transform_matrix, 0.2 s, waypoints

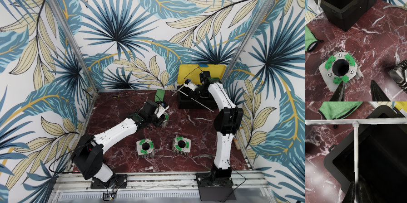R 519 -232 164, 34 33 -88, 71 -71 1, 7. L 321 -7 192, 46 -61 -65, -80 -61 0, 37. Camera -102 69 880, 62 -2 -78, -2 -100 1
right matrix: 0.618 0.709 0.340 0.519 0.626 -0.705 0.334 -0.232 0.476 0.007 -0.879 0.164; gripper: 0.007
left matrix: 0.396 -0.795 0.459 0.321 -0.516 -0.606 -0.605 -0.007 0.760 0.002 -0.650 0.192; gripper: 0.037

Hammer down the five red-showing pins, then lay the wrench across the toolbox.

right matrix: 0.624 0.686 0.374 0.520 0.606 -0.727 0.322 -0.237 0.493 0.026 -0.870 0.175; gripper: 0.000
left matrix: 0.400 -0.795 0.456 0.321 -0.521 -0.607 -0.600 -0.006 0.754 0.003 -0.657 0.189
